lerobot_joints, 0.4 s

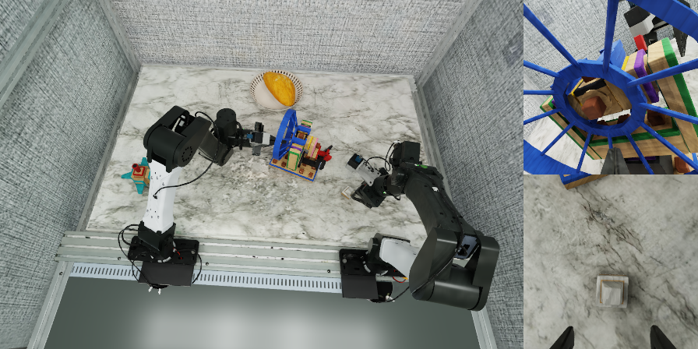R joints -8 63 32 -45 -22 -55, 205 -269 65, 28 33 -90, 77 -64 0, 54. L joints -25 126 53 71 67 33, 335 -24 114, -4 -100 -2, -86 5 -51, 0. Camera -173 11 865, 46 3 -89, 6 -100 0
{"right_j1.pos": -7.9, "right_j2.pos": 63.1, "right_j3.pos": 32.5, "right_j4.pos": -45.0, "right_j5.pos": -21.6, "right_j6.pos": -54.6, "right_grip.pos": 58, "left_j1.pos": -24.8, "left_j2.pos": 125.8, "left_j3.pos": 52.8, "left_j4.pos": 70.6, "left_j5.pos": 67.1, "left_j6.pos": 32.9, "left_grip.pos": 0}

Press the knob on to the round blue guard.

{"right_j1.pos": -7.9, "right_j2.pos": 63.1, "right_j3.pos": 32.2, "right_j4.pos": -45.0, "right_j5.pos": -21.6, "right_j6.pos": -54.7, "right_grip.pos": 57, "left_j1.pos": -25.2, "left_j2.pos": 126.2, "left_j3.pos": 54.1, "left_j4.pos": 68.8, "left_j5.pos": 66.5, "left_j6.pos": 33.7, "left_grip.pos": 0}
